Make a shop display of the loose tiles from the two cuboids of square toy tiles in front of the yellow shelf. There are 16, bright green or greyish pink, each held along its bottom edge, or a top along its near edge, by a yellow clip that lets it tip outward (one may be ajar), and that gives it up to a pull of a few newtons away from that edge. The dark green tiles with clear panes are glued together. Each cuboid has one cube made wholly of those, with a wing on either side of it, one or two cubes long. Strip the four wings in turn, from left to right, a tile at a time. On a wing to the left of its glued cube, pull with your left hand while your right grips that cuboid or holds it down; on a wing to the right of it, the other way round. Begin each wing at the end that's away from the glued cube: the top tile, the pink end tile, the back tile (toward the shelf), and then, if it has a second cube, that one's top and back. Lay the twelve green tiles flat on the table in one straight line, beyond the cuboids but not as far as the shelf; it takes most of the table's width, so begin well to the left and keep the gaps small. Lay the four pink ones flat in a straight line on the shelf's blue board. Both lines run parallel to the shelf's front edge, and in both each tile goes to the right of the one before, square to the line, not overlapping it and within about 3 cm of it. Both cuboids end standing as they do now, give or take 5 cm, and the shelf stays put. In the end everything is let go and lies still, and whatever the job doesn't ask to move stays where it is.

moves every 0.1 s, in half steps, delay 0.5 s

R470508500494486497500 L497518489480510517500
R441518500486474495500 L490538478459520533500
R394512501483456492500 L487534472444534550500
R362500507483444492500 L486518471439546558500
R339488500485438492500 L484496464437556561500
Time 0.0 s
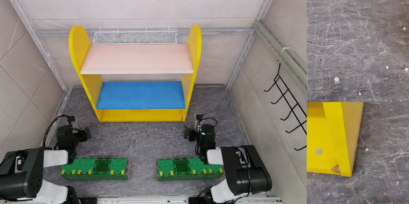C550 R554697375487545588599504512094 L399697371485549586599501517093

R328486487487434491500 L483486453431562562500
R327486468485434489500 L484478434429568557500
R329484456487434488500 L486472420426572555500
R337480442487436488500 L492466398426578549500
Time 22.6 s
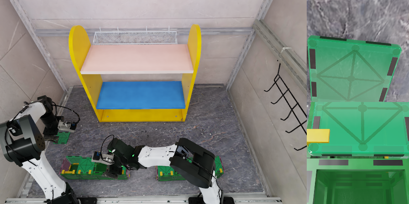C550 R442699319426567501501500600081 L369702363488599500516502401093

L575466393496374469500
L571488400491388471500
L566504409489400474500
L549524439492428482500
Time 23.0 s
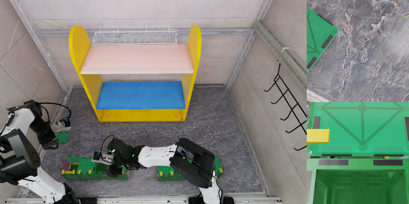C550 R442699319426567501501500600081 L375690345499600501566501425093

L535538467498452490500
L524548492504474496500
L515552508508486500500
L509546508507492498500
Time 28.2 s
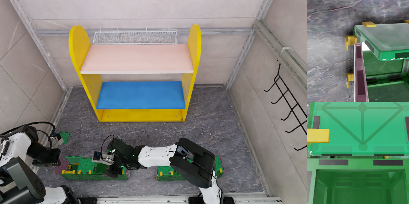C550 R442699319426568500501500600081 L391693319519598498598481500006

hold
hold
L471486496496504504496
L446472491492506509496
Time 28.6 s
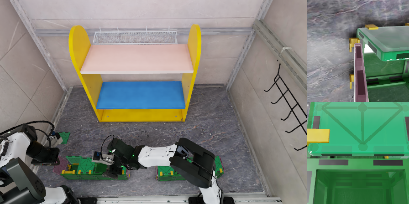C550 R442699319426568500501500600081 L390693320518598499598482500006

L433458544504526525496
L441454595515548538496
L488452638523568540496
L524452664529578540496
L561454665530578535496
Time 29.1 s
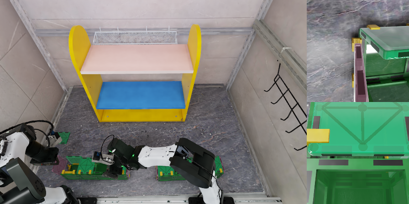C550 R442699319426568500501500600081 L389692320517598499598483499006

L579456660531576531496
L598454648532572527496
L612452642535568524496
L628452630537564522496
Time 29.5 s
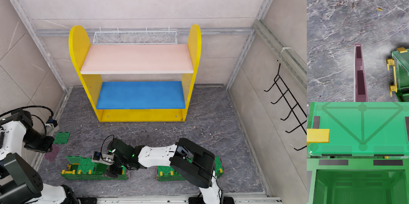C550 R442699319426568500501500600081 L382682335501600507597500475006

L639450623539562519496
L645446617544558520496
L650442617548556519496
L645432623558552525496
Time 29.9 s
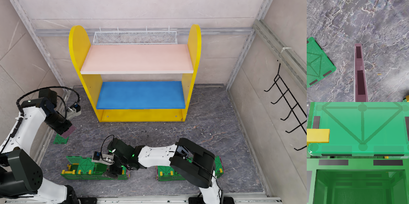C550 R442699319426568500501500600081 L395675355495598521579516441006

L641422633567550528496
L634428641571542532496
L629436649574536535496
L606470648564522528496
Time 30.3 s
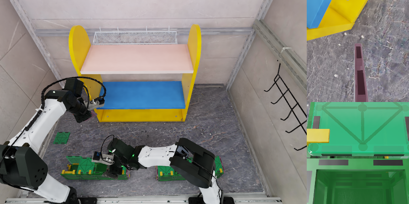C550 R442699319426568500501500600081 L422666373499592539547535419006

L582498642555512523496
L539522606540502512496
L515534570530498506496
L496530537521496500496
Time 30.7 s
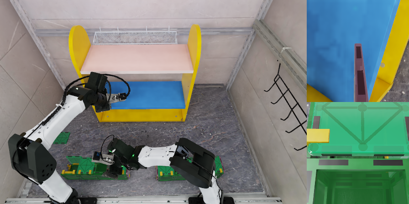C550 R442699319426568500500500600081 L446659388504580560516559421006

L490536523514494499496
L491518522514494499496
L497500524515494498496
L498498520513496498496
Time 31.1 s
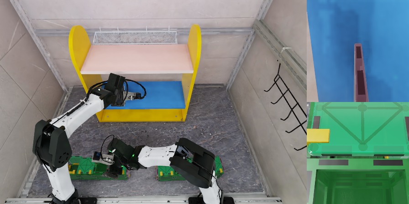C550 R442699319426568500500500600081 L458665403502570571499572430006

L500496518511496497496
L500496518511494497496
L501496517511494497496
L501496517511496497496
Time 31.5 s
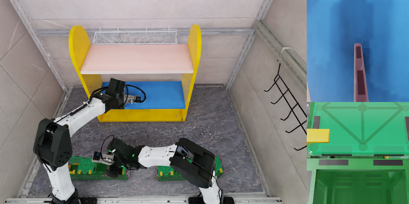C550 R442699319426568500500500600081 L456671404500569573498573431006

L502496513508496497496
L503496511507498495496
L503496508506498497496
L502498504
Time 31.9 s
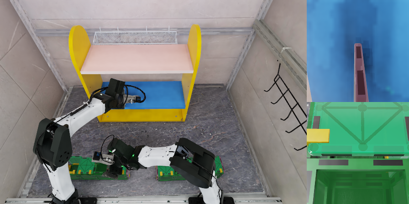C550 R442699319426568500500500600081 L456671405500568574498574432006

hold
hold
hold
L501504499
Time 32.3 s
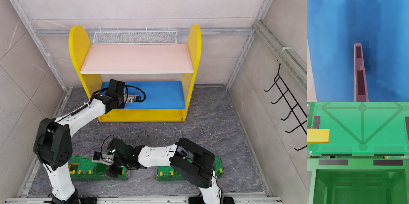C550 R442699319426568500500500600081 L456671406500565576499576435006

hold
hold
hold
hold
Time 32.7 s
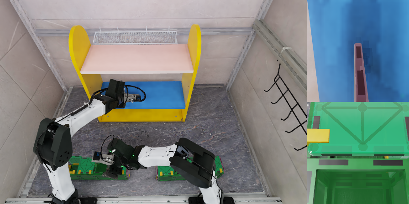C550 R442699319426568500500500600081 L456670407500564577500577436006

hold
L500500497499500501540
L501500499500500500540
L501500499500500500540
L499500499500500500531
L499500499500500500523
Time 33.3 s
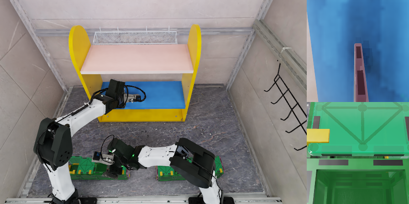C550 R442699319426568500500500600081 L456671407500564577500577436006

L499500499500500500509
hold
hold
hold
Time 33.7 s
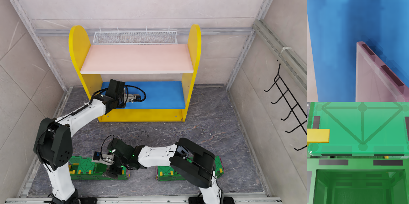C550 R442699319426568500500500600081 L456671407500564577500577436051

hold
hold
L500476476
L499458450500498500500
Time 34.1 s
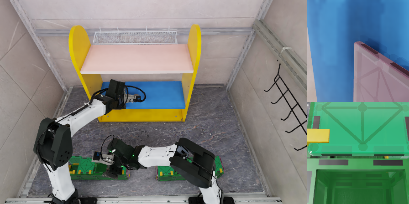C550 R442699319426568500500500600081 L456671407499564577500577436074

L494450432494500503500
L495440422492502503500
L476448422481510507500
L455470422468514512500
L420524403447518517500
L392562386433518520500
L377576367427516518500
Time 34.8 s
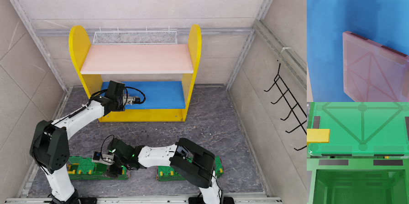C550 R442699319426568500500500600081 L455669401498566575500575434074

L379582350423516514500
L389570343421514504500
L391556340423512498500
L401542329424510488500
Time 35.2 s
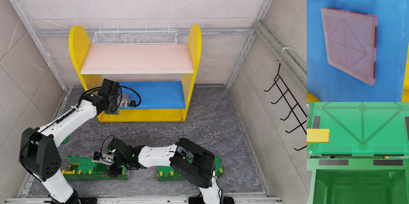C550 R442699319426568500500500600081 L448667391498576565494565424074

L411534315423508481500
L431524311426506471500
L445516313427502464500
L462520336440498462500
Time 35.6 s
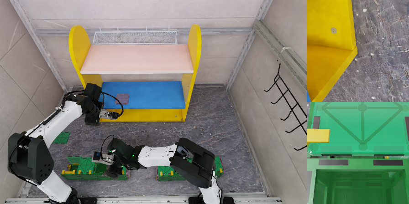C550 R442699319426568500500500600081 L429677376492591540490539408074

L473526363453496463500
L495536398467500470500
L508542426480502477500
L520544445485504481500
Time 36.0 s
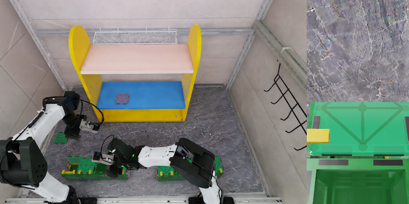C550 R442699319426568500500500600081 L408684352497600505497505400074

L523546454488504484500
L521534476489504485500
L521526489488504486500
L519512493488504486500
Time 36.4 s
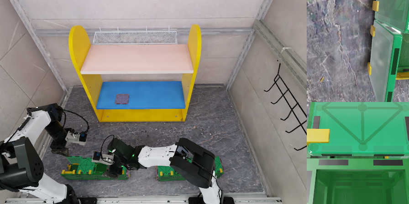C550 R442699319426568500500500600081 L399690337509599486504486401074

L519504488488504486500
L519494482489502488500
L520492481489502488500
L519492479489504488500
